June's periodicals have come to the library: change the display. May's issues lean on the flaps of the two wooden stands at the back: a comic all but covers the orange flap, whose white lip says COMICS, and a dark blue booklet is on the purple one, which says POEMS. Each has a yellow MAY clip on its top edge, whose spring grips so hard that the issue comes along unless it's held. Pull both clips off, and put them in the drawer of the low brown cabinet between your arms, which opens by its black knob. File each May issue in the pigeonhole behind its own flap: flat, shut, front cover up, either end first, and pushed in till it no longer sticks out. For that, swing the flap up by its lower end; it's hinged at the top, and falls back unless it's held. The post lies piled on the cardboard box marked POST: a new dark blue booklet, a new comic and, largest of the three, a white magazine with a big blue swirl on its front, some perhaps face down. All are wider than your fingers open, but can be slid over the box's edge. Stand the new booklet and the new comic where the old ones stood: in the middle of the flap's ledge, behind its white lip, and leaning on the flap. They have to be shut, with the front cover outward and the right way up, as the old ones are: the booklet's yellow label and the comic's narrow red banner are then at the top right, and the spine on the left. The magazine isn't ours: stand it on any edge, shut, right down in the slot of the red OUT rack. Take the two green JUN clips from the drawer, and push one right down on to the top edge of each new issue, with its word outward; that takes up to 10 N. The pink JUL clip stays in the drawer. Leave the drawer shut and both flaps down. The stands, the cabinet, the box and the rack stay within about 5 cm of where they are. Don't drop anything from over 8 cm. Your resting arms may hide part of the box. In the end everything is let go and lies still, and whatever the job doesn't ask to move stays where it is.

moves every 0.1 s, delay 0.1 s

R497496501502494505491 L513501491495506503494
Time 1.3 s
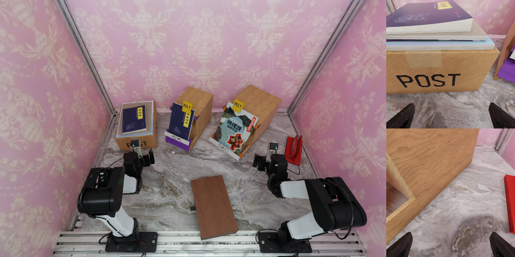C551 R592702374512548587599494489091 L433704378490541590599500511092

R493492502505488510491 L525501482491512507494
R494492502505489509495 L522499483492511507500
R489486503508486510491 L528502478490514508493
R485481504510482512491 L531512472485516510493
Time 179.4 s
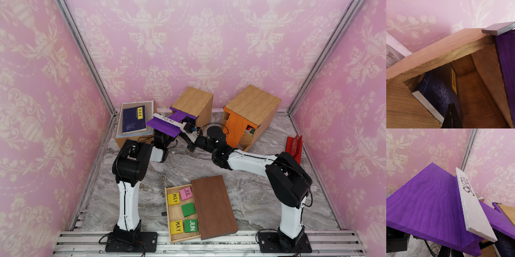C551 R480660377415511551546473584000 L485687413550512586541410488000

L494499486
L495488489505499501500
L494486491505499501500
L493489490504499501500
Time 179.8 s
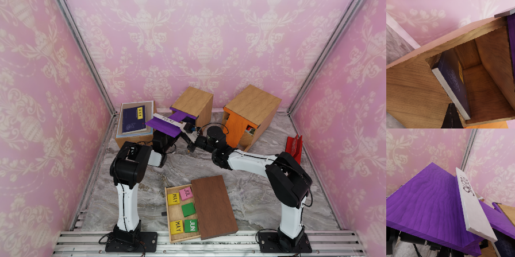C551 R480660377415511551546473584000 L484689407550514586542410491000

L493490492504499501500
L494491493504499501500
L495492493504500501500
L496492493504500501500
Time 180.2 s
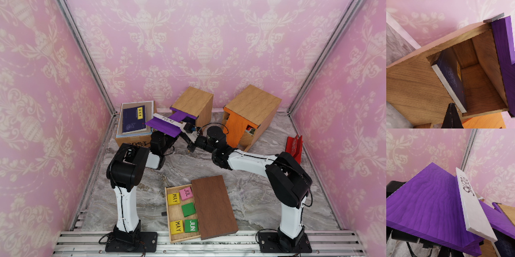C551 R480660377415511551546473584000 L482688405549514586542410491000

L496492493504500501500
L497492495504500501500
L499493498504500501500
L499493500504500501500
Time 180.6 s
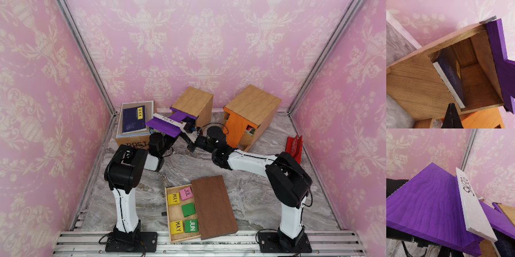C551 R480660377415511551546473584000 L481687403549514586542410491000

L500494500504500501500
L500495500504500501500
L500495500504500501500
L500496500503500501500
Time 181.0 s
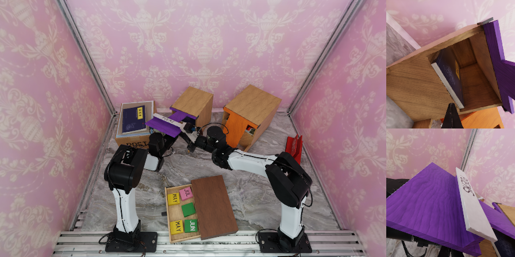C551 R480660377415511551546473584000 L481686403549513586542410490000

L500496500503500501500
L500496500503500501500
L500497500503500501500
L500497500503500501500
L500497500503500501500
L500497500503500501500
L500497500
L500498500
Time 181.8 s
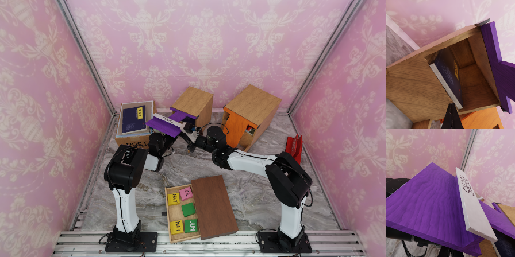C551 R480660377415511551546473584000 L481686403549512586542410489000

hold
hold
hold
hold
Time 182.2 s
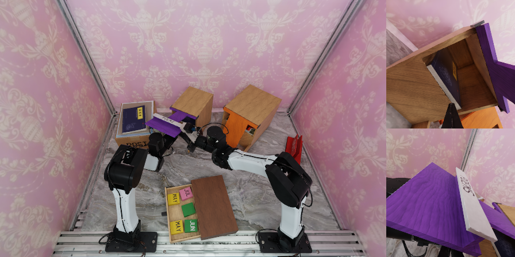C551 R480660377415511551546473584000 L481685403549511587542410487000

L500502500
L500502500
L500507510498500501500
L500511519497500502500
L501514528496500502500
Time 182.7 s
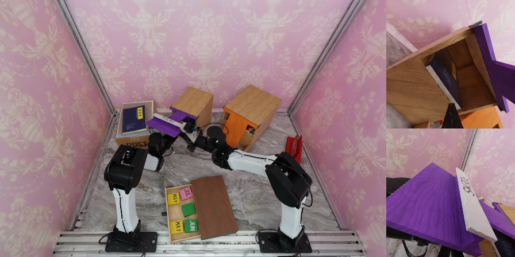C551 R480660377415511551546473584000 L481684404549510587543411486000

L501521532493500502500
L501522522492501502500
L501520512493501502500
L501517504494501501500
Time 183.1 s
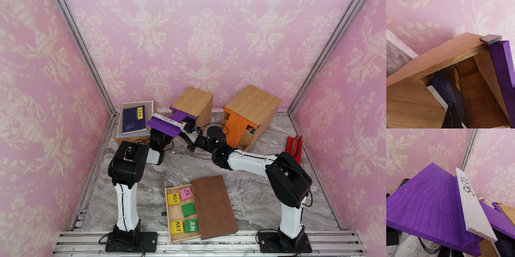C551 R480660377415511551546473584000 L480686412548512587544411488000

L502514503495501501500
L503513506496501501500
L505513509496500501500
L506512512496500501500
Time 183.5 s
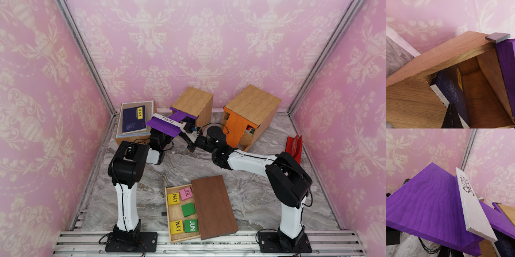C551 R480660377415511551546473584000 L481686412549513586544411488000

L506512512496500500500
L505513512496500500500
L504514512496500501500
L504515512496500501500
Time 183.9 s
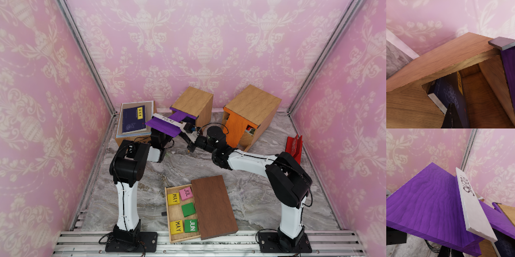C551 R480660377415511551546473584000 L481686415549512587544411488000

L504515512496500501500
L503515509496500500500
L503516507495500500500
L503516504495500501500
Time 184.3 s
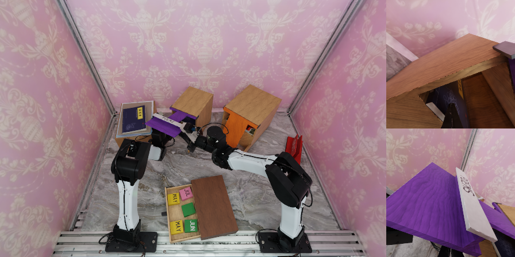C551 R480660377415511551546473584000 L482686417549512587544411487000

L503516504495500501500
L501515496495500501500
L499514489495500501500
L498511481495500501500
L497508477494500501500
L497501479495500500500
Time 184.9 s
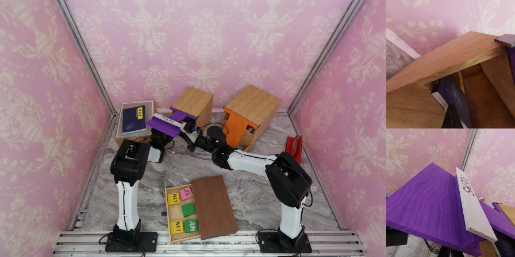C551 R480660377415511551546473584000 L481690412548515586545411490000

L499492488
L500489491
L500492491
L500495490
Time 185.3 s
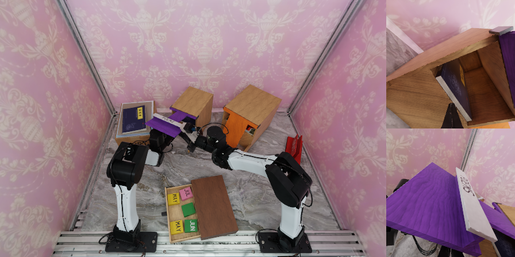C551 R480660377415511551546473584000 L480688408548516586545411491000

L500493491
L500491491
L500491491
L500492491
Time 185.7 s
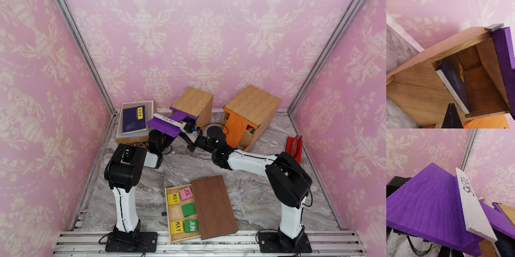C551 R480660377415511551546473584000 L479687405548516586545411491000

L501494495
L501495497
L502496499
L502495499
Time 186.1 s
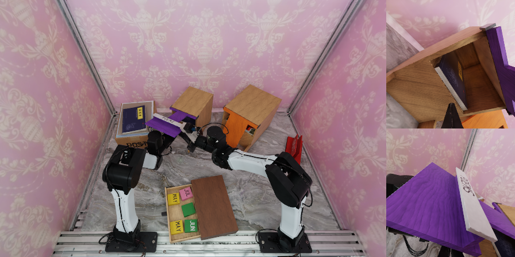C551 R480660377415511551546473584000 L479687404548516586545411492000

L502495499
L501495499
L501495499
L501495499
L502495499
L502495499
L501497499
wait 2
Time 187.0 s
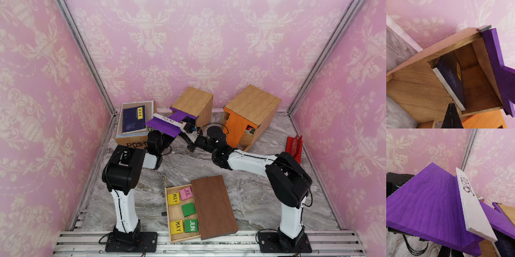C551 R480660377415511551546473584000 L479686404548516586545411491000

hold
L501499500
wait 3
L491496489498500500500
L482492477497500501500
L477490469496500502500
L473488469496500502500
L474493469495501503500
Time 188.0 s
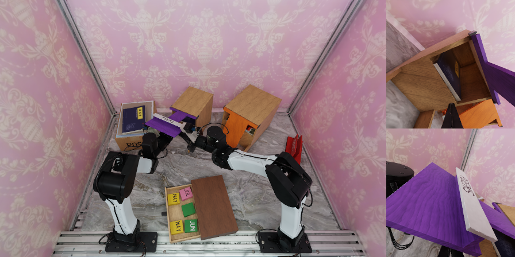C551 R480660377415511551546473584000 L472681395547517587545411493000

L476499469493502504500
L474504469492502504514
L472506470490502503509
L472509472490501503506
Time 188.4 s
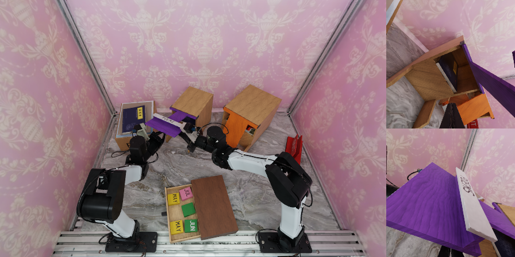C551 R480660377415511551546473584000 L462676386546521586546411497011

L469513485486499500517
L466517498482497498519
L470519505481496497511
L470514510481493495517
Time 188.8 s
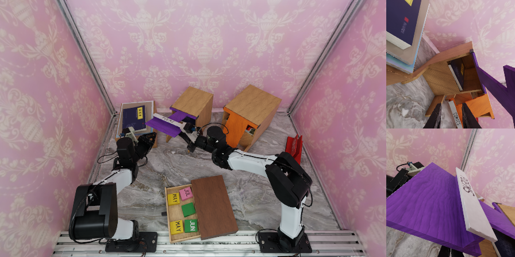C551 R480660377415511551546473584000 L450677383541531586545411510027

L470513512479491493516
R499515499499500501500 L469512513478488492522
R498530498 L470512513477486492515
R498533498 L479516508480488494508
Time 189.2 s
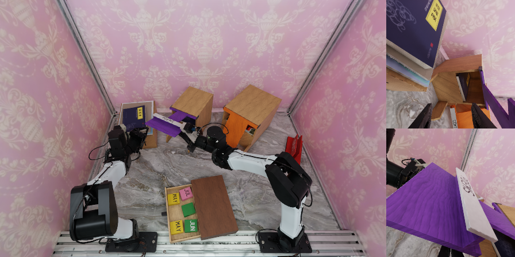C551 R480660377414510551547472584000 L442675387535540585538412527057

R500544500 L480517507479486494514
R502546502 L480516507478484494514
R503537502 L482513507482486495508
R506538507 L483511507482484495514
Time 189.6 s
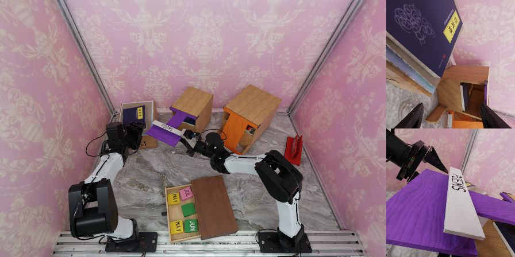C551 R479673377414511550546472584000 L437674390527551582530415543071

R508538510 L483513506480482495513
R508531510 L485513506482485496507
R512532513 L485511507482483496508
R513531515 L487513506480481496508
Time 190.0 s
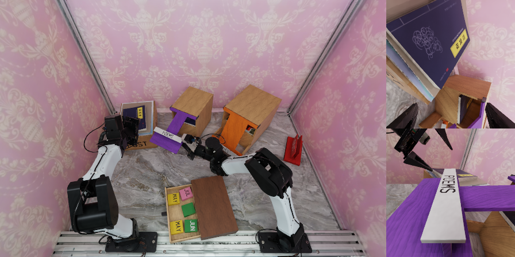C551 R481683380414512550546473584000 L432672392517560578519420557087

R513528517 L487513509479478496500
R513527518 L485512508478476496500
R511521518 L484515505477475496500
R510517518 L483517503477474496500
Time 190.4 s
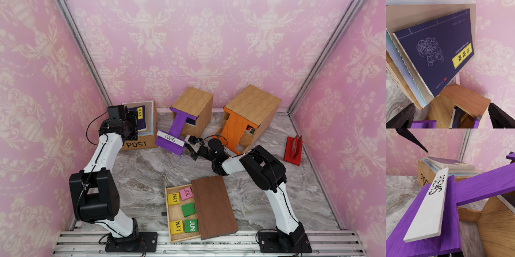C551 R485692386415512551547473584000 L429670397506570571503429570090

R511515519 L484519500477474497500
R511516520 L485521498476473497500
R512515521 L489521495481480498500
R513516521 L492521491485487499500
